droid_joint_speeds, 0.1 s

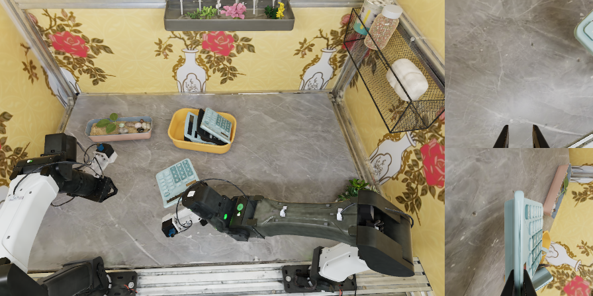R joints 70 86 52 -9 24 -70, 205 54 150, 62 49 -61, 47 39 79, 7. L joints 7 68 53 -62 19 26, 229 280 140, 26 -29 -92, -37 -91 18, 23. Camera -108 -15 829, 57 -4 -82, -4 -100 2

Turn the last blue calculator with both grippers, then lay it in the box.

[-0.08, 0.21, 0.35, -0.11, 0.13, -0.01, 1.00, 0.21, 0.08, 0.06, 0.03, 0.02, 0.03, 0.76]
